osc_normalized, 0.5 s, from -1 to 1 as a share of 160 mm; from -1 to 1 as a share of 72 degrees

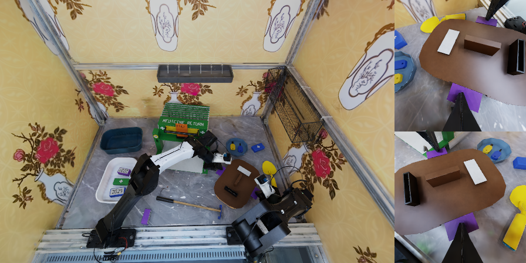R 160 -363 84, 59 36 -73, 52 -85 0, 0. L 296 -201 83, -22 -66 -72, -94 34 -3, 0. Camera -130 -64 895, 64 -2 -77, -2 -100 1

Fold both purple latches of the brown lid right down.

[0.007, 0.009, -0.047, -0.001, 0.000, 0.002, 1.00, -0.004, -0.006, -0.050, -0.001, -0.002, 0.002, 1.00]
